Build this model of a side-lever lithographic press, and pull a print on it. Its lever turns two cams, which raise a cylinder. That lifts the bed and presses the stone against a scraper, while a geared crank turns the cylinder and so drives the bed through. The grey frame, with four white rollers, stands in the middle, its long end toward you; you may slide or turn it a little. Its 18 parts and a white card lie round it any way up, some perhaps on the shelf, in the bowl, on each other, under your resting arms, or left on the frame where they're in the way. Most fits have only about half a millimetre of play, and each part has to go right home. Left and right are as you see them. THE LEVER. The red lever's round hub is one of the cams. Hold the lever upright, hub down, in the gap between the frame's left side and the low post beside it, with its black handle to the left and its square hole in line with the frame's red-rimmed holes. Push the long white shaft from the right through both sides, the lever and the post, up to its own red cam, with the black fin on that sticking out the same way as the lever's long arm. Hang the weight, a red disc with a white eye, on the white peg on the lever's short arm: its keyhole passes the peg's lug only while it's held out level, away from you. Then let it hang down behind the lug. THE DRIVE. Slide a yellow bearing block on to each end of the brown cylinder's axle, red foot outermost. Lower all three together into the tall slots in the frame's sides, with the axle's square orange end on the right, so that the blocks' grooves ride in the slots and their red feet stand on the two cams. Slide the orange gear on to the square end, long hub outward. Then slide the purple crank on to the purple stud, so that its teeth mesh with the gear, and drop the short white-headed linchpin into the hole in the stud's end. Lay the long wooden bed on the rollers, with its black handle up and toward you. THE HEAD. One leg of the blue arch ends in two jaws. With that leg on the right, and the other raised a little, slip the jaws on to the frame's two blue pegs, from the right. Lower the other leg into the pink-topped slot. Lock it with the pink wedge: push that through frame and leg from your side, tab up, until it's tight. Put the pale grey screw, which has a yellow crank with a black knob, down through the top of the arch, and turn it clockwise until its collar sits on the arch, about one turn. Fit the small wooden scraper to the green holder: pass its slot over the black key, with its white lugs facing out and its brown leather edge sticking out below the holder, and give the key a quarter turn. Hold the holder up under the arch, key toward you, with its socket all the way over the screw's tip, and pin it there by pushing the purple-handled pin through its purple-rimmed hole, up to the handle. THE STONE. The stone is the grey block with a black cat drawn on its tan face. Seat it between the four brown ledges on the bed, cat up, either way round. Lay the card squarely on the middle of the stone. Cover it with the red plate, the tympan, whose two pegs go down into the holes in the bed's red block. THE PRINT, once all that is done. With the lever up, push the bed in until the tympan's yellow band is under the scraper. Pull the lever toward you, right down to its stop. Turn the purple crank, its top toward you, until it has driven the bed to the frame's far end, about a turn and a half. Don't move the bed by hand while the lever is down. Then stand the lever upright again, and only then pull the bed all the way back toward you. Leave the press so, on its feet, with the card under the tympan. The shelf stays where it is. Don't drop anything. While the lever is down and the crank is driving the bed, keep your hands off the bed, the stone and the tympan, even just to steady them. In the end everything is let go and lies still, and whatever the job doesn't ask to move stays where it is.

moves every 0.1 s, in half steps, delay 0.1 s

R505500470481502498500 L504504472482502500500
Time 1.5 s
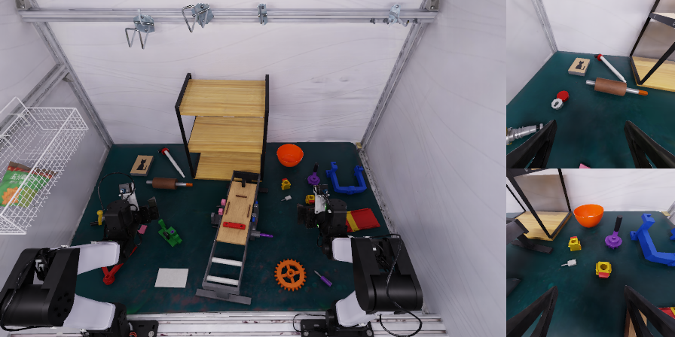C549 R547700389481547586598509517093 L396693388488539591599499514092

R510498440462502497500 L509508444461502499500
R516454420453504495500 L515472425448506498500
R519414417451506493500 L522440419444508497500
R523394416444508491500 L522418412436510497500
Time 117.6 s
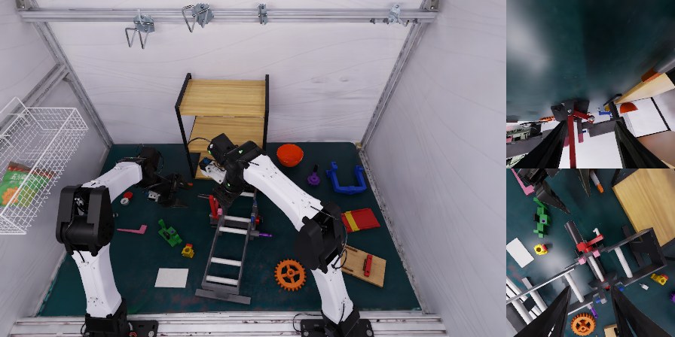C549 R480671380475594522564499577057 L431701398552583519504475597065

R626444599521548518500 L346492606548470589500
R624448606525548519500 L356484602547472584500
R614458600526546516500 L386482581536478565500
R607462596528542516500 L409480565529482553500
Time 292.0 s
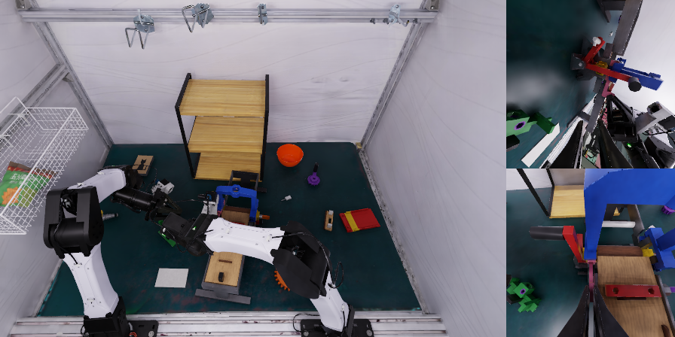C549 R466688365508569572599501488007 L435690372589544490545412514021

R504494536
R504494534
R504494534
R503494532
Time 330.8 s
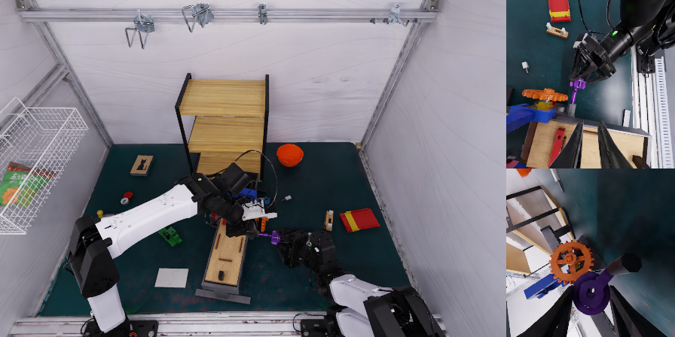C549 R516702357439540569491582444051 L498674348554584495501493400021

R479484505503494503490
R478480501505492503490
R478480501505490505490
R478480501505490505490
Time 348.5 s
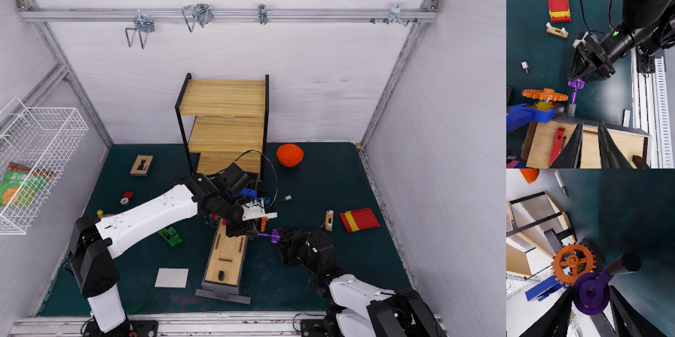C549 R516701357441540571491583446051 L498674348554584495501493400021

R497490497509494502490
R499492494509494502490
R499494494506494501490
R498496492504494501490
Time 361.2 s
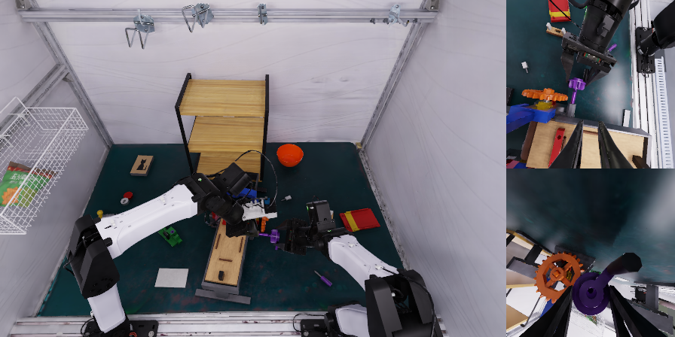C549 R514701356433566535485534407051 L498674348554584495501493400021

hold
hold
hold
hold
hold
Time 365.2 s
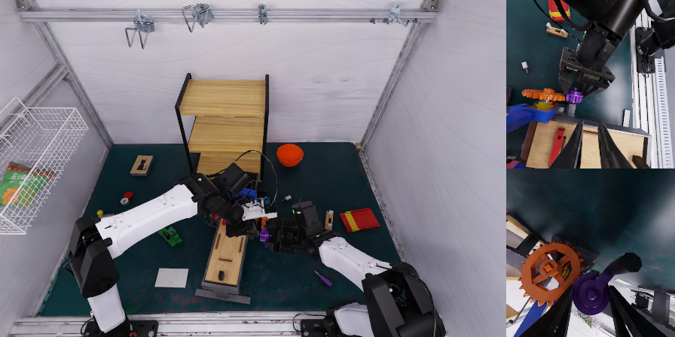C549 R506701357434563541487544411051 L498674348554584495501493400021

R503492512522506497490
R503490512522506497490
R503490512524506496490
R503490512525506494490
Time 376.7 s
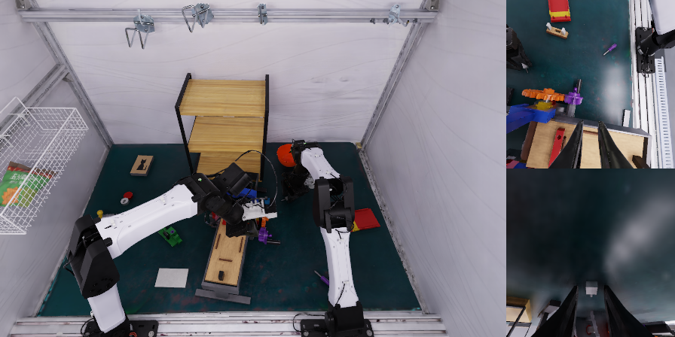C549 R529717405473596493540505408026 L498674348554584495501493400021

R499500502500500500463
R500500500500500500485
R500500500500500500486
R500500500500500500486
R500500500500500500486
R499494496498500500490 L485502508521512511500
R500486492496500501490 L472506513541526525500
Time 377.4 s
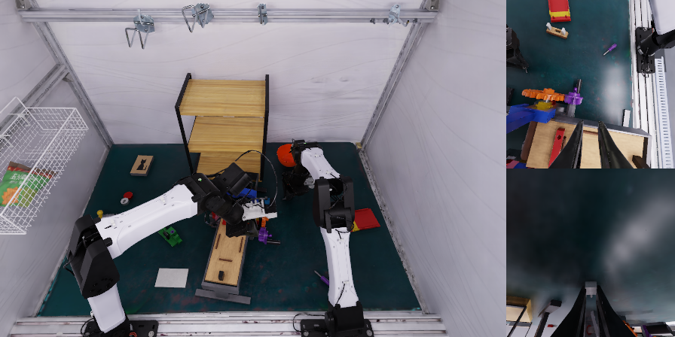C549 R529717405473596494540505408014 L498675348554584496501495400021

R497460488499492504490 L461500516563544539500
R493436487502486508490 L453490517575556546500
R486400483516470517490 L452478522579564549500
R481370480529458526490 L446470525580566553500
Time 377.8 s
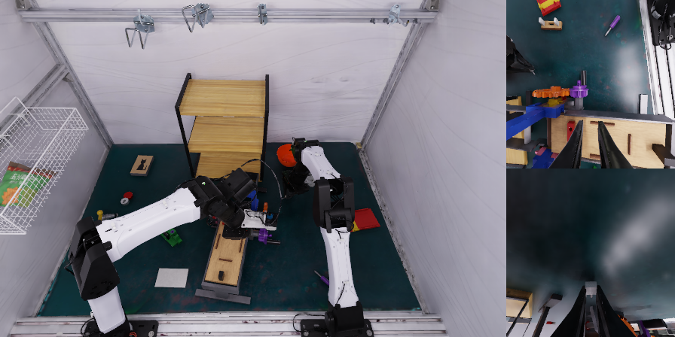C549 R529712405471596494544507411014 L494677348538592510475521406021

R474364467545440534490 L446462525579568557500
R471378457554430538490 L446458525578568560500
R471414449558424538490 L450458524572568563500
R469436456562422537490 L450460524569566566500
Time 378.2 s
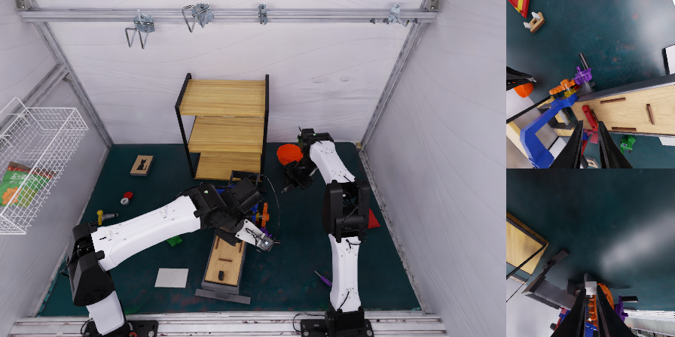C549 R525692397454589504566537435015 L488673349519591536433539437021

R466448461568424533490 L451466520560558562500
R464448461571424532490 L454472515551550560500
R464446461578426533490 L461480507538536547500
R465444463582428532490 L470484503529524534500
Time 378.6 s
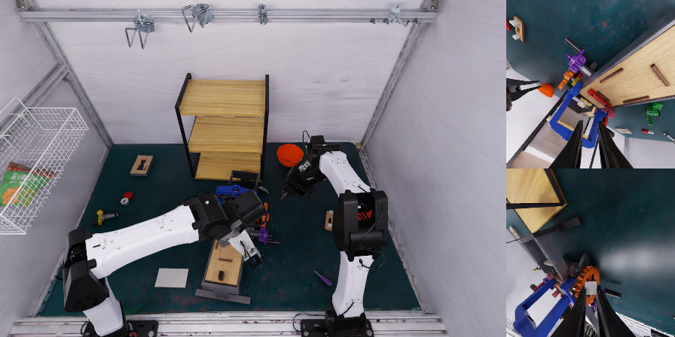C549 R522687388441580509575558469015 L485671350510585551413532463021

R466448463583430530490 L474488502518514523500
R465450463587432529490 L481486505511508514500
R464452461589432528490 L482486504508502508500
R466454461591434528490 L484488504508500506500
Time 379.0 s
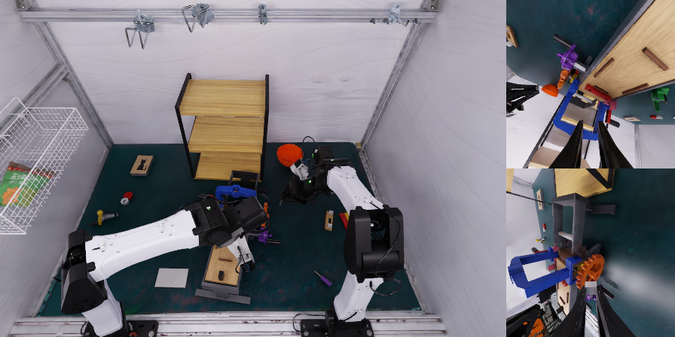C549 R518682380428568515570570515015 L484671350507583555408527470021

R468454460594438525490 L484488502507500504500
R468456460594440525490 L486488501505500505500
R469458458598442524490 L487492499
R470460460601444525490 L492496500
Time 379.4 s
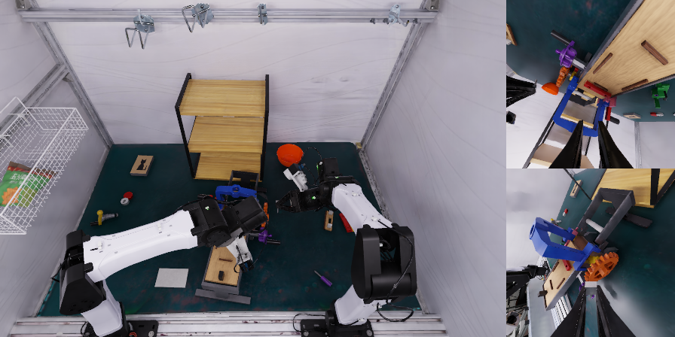C549 R513678371417552518550558564015 L482670350505582557408526471021

R469468458600446524490 L496498499
R469472458602448523490
R470484460598452522490
R471498457593456521490
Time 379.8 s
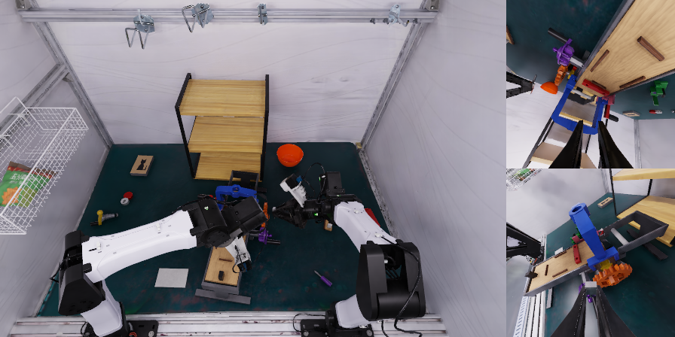C549 R511678364410540518532532589015 L482670350504582557408525471021

R477516464574464519490
R481526472559472517490
R485526479543478515490
R486530483529484512490
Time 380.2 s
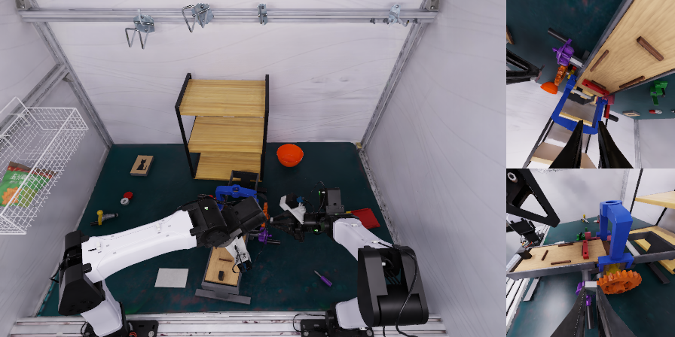C549 R509684359406531516519507598015 L482670350504582557408525471021

R489530486514488509490
R490528486504490507490
R491516488502490508490
R491508488502490508490
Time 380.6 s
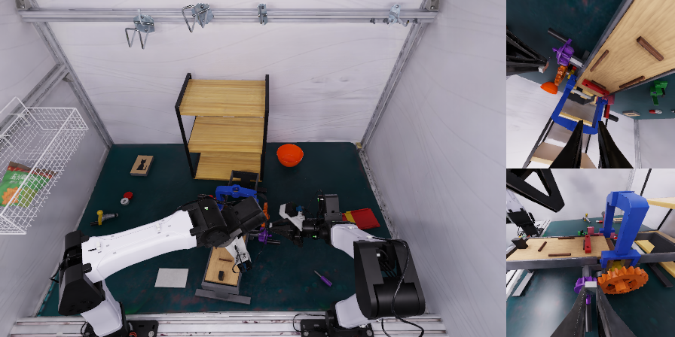C549 R509689359406530516518503598015 L482670350504582557408525471021

R490502486502492508490
R490502486500492508490
R490502486498492509490
R491500488497492507490
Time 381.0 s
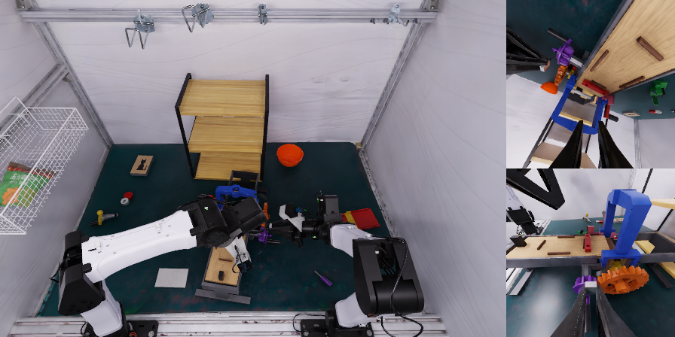C549 R508689358405529515517502599015 L482670350504582557408525471021

R493502489497494507490
R496500491499496504490
R499500494
hold
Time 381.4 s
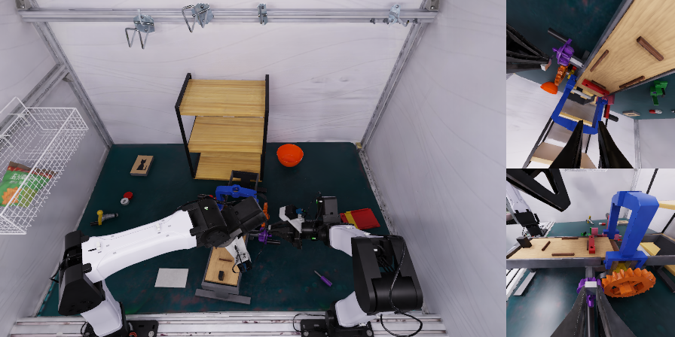C549 R507689357404526513514503599015 L482670350504582557408525471021

hold
hold
hold
R500508502498500499490
R500514502
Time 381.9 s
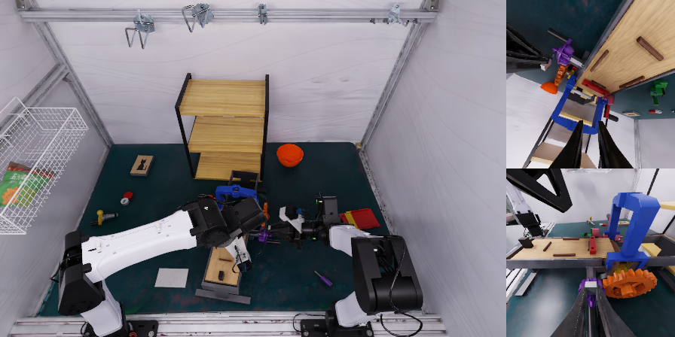C549 R507689357404526512514503599015 L482670350504582557408525471021

R500516502497498497490
R500508502
hold
R499498504
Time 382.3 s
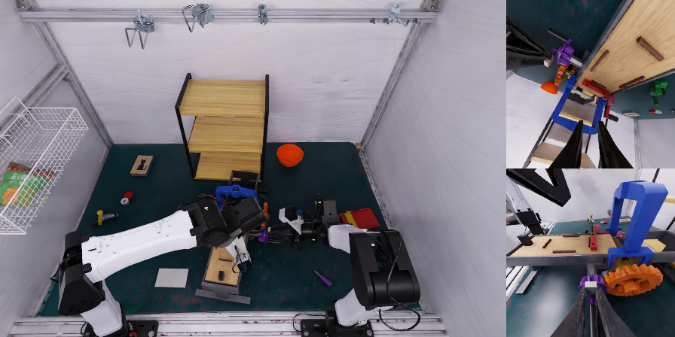C549 R507691356404526511513505599015 L482670350504582557408525471021

R499498504
R499498504
R501498506
R501498506
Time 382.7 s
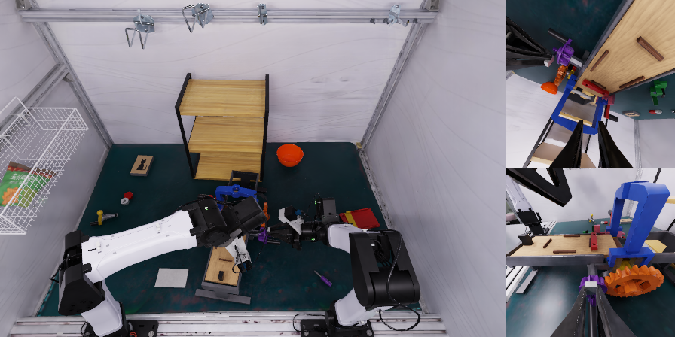C549 R507691357404527511512505599015 L482670350504582557408525471021

R501500504
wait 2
R503504503502502500490
R503504505
R503508503
R505512503
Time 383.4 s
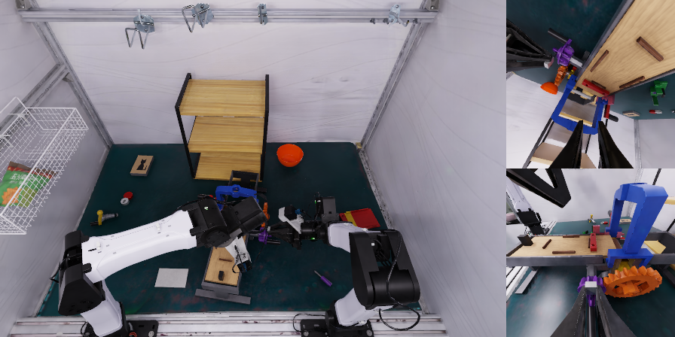C549 R507691357404527510512505599015 L482670350505582557408525471021

R504510501
R504508501
R502506500
R502506500
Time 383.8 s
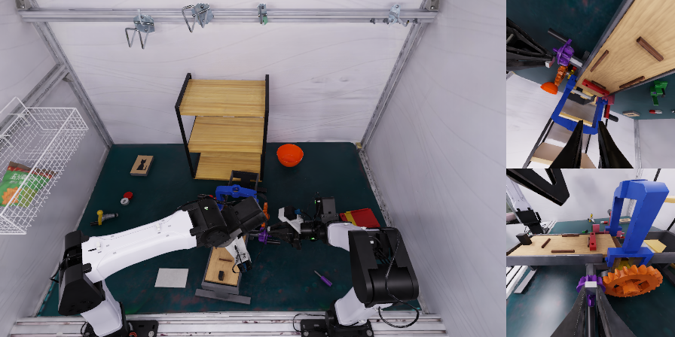C549 R507692357404527510512504599015 L482670350505582557408525471021

R504506499
R504506499
R502506500
R501504498
R502504500
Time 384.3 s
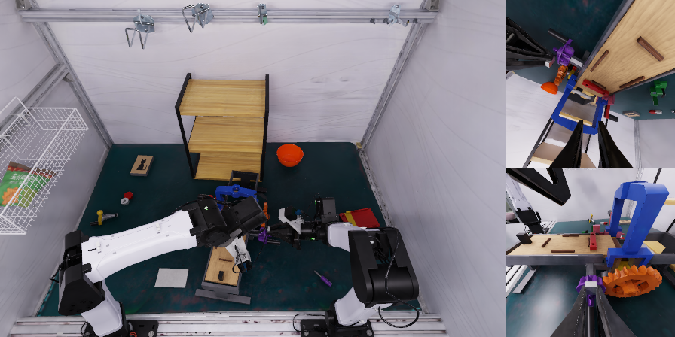C549 R507692357404526511512503599015 L482670350505582557408525471021

R502504500
R502504500
R502504500
R502504500
R502504500
R504504499
R504508501
R503510503500502498490
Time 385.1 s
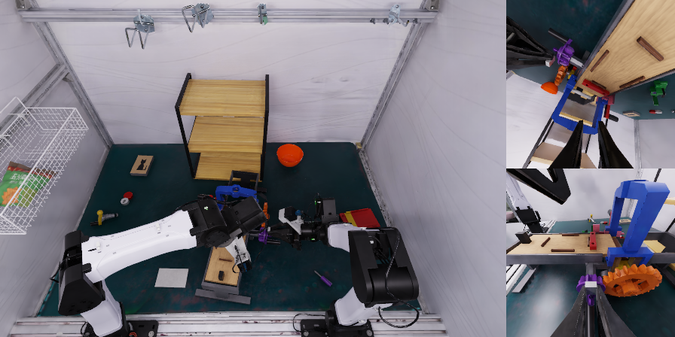C549 R507693357404527511513503599015 L482670350505582557408525471021

R503510503
R501510504
R500514502
R502516501
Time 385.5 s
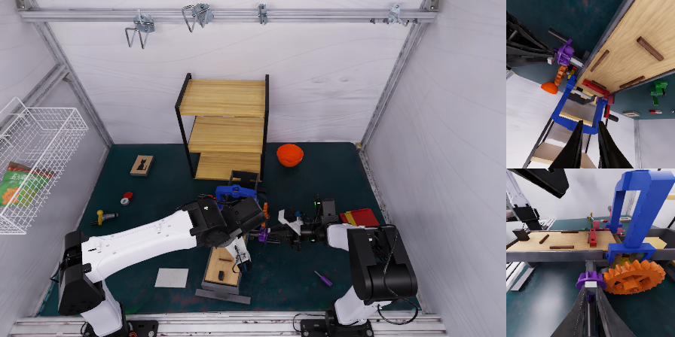C549 R507694357405527511513503599015 L482670350505582557408525471021

R502510501
R500504502
hold
hold
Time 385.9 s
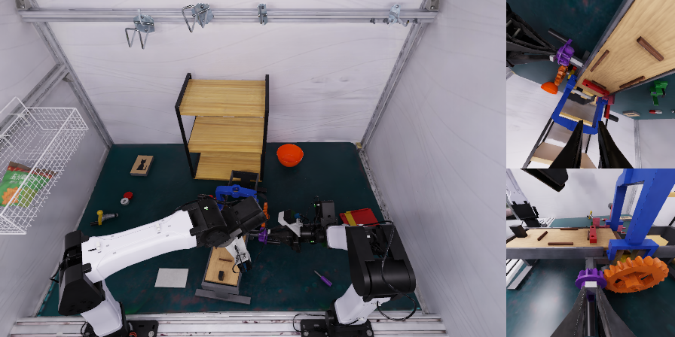C549 R507696357405528512513503599015 L482670350505582557408525471021

hold
R500500502498500500532
R500500500500500498532
R500498500500500500524
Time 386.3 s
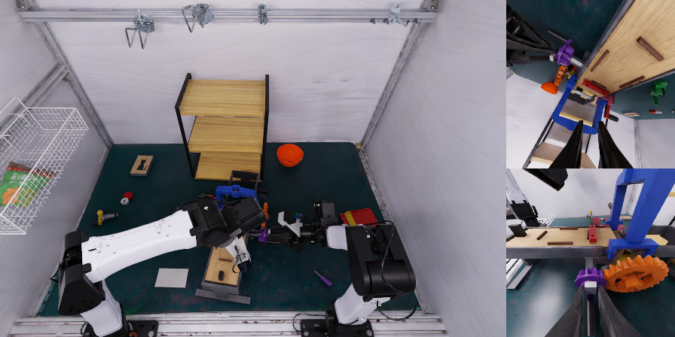C549 R508697357405529512513503599044 L482670350505582557408525471021

R498494499
R498492499
R498494499
R498494499
R498494499
R498494499
R498494499
R498494499
R500494498
